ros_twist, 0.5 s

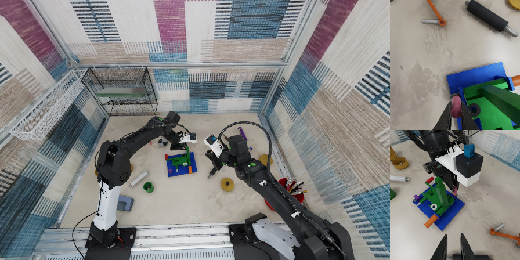R 299 -124 185, 54 64 -55, 76 -65 -1, 15. L 391 -13 89, -4 -52 -85, -100 9 0, 11. Camera -45 -60 794, 62 -1 -78, -3 -100 -1

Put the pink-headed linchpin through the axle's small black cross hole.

right_twist: {linear: {x: 0.000, y: 0.000, z: 0.000}, angular: {x: 0.00, y: 0.00, z: 0.00}}
right_gripper: {position: 0.016}
left_twist: {linear: {x: -0.003, y: 0.001, z: -0.019}, angular: {x: 0.00, y: 0.00, z: -0.02}}
left_gripper: {position: 0.000}
